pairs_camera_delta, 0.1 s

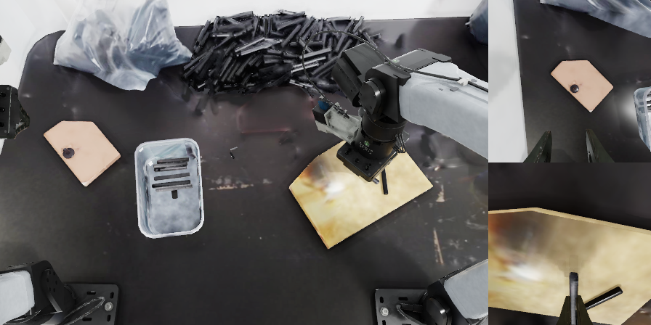R 207 10 706, 8 44 89, 71 -65 26, 6. L -345 -62 605, 3 6 100, 100 2 -3, 34. Camera 706, -2 -38 -92

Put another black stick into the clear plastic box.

R: position x=-56 y=-31 z=-49 rotation rx=+3.4 ry=-6.4 rz=-9.3 grip=-6 | L: position x=+0 y=+0 z=+0 rotation rx=-0.1 ry=+0.0 rz=-0.1 grip=+1
